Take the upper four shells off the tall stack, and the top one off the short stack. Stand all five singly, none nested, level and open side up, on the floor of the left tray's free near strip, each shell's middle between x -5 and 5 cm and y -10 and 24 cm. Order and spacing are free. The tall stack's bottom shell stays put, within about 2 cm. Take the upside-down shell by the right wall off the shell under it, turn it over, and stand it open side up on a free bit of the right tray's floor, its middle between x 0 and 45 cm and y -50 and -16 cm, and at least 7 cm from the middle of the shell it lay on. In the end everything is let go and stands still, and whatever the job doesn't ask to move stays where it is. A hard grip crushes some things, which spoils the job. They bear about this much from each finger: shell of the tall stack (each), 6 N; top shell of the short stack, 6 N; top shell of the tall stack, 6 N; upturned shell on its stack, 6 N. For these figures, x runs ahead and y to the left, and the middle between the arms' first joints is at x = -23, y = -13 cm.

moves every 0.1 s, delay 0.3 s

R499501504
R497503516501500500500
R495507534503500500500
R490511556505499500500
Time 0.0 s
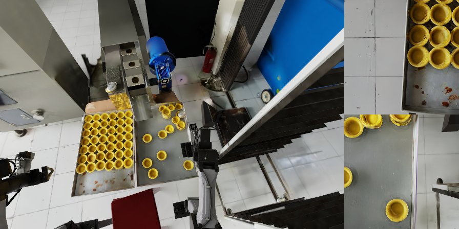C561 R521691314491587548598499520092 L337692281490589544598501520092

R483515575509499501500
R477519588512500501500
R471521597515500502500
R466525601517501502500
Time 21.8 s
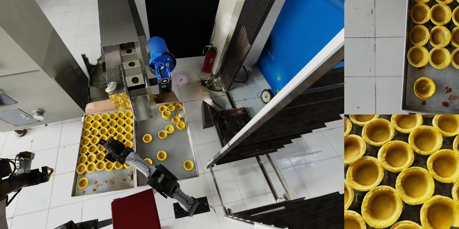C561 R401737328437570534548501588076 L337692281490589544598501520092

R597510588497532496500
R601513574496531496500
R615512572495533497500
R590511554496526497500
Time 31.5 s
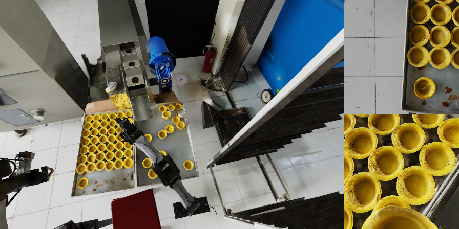C561 R406737342447574541560498580060 L337692281490589544598501520092

R447515404497474501500
R454513401497473501500
R467513412497476501500
R475514423497480500500
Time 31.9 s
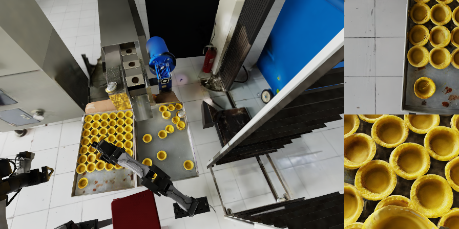C561 R383741308438575523532498595060 L337692281490589544598501520092

R483512437497484500500
R491510457497488500500
R498507480497493500500
R502508493496496499500
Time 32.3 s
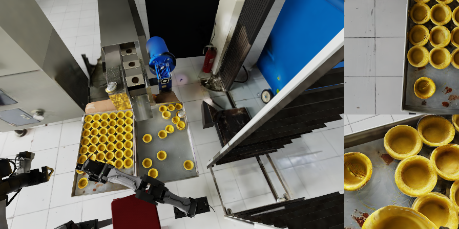C561 R373743285434574510513498599060 L337692281490589544598501520092

R504509496496498498500
R504509496496498498500
R504508497496498499500
R504507497497498499500
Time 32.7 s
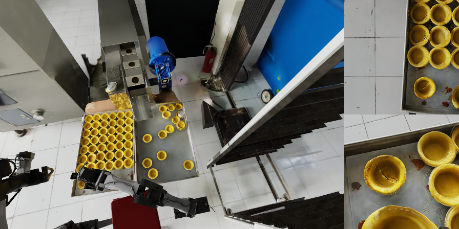C561 R371743280433574508509498600060 L337692281490589544598501520092

R504507498497498498500
R503504498
R501502498
R501501498
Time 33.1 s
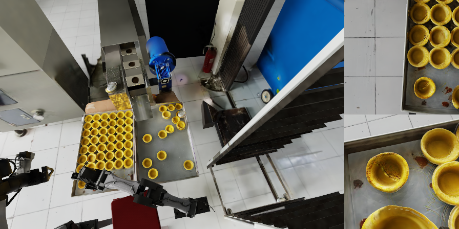C561 R372745280433574505508500600060 L337692281490589544598501520092

R501501499
R501501500
R501501500
hold
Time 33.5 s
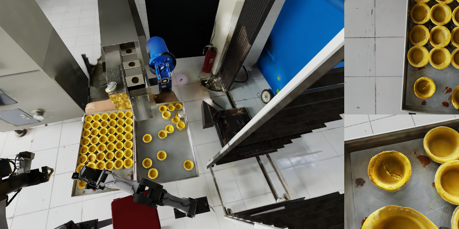C561 R372745280433574503507501600060 L337692281490589544598501520092

hold
hold
R500498500
R500497500
R499497500
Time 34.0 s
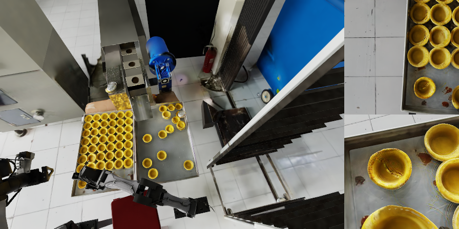C561 R373746279434575503507502600060 L337692281490589544598501520092

R499498500
R499498500
hold
R498508499
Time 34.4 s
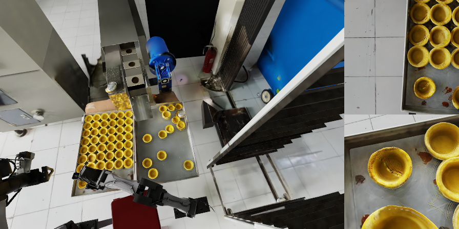C561 R372746279434575503507502600060 L337692281490589544598501520092

R496516499
R495524498
R493529498
R492529498
R491527499501501503500
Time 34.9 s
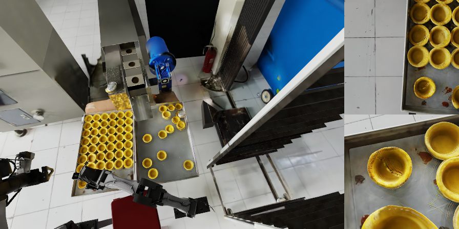C561 R372749280435576503507502600060 L337692281490589544598501520092

R491523500501501503500
R491519499501501503500
R492515499501501503500
R493511499501501503500
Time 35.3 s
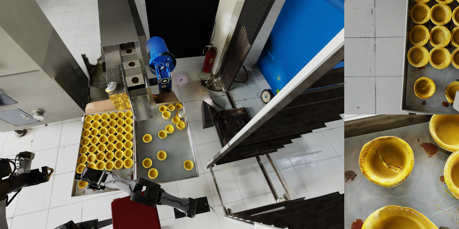C561 R371756280436577503507502600060 L337692281490589544598501520092

R494508498501501503500
R494507498501501503500
R495506498501501503500
R496506498
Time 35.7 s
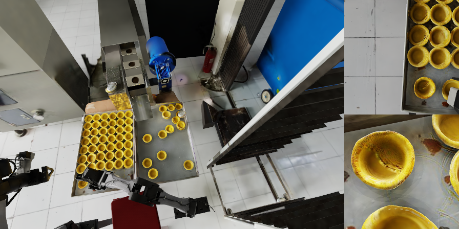C561 R370759280436576503507502600060 L337692281490589544598501520092

R497506497501501502517
R498506497501501502517
R498506497501501501510
R499505497
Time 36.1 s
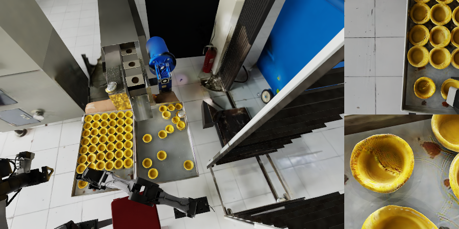C561 R370759280435576503507502600066 L337692281490589544598501520092

R498502498
R499502499
R502492500
R505480502
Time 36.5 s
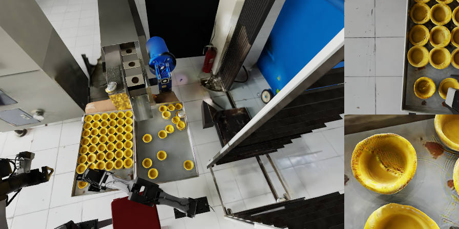C561 R369760279434575503506501600076 L337692281490589544598501520092

R512467501
R519453500
R533441499
R543430500
